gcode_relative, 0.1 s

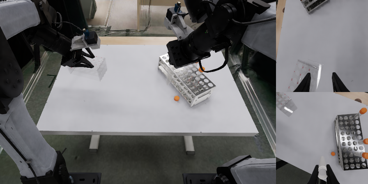R 308 -91 228, 47 24 -85, 41 -91 -3, 15. L 388 187 149, 20 -59 -78, -97 -1 -24, 39. Camera -56 16 567, 59 0 -81, 0 -100 1

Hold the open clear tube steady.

T1 G91 G1 X-0.1 Y13.1 Z0.5 A0.0 B-0.2 C1.5 S9.2
T2 G91 G1 X-5.3 Y-3.7 Z-0.4 A-3.2 B0.1 C0.6 S39.8
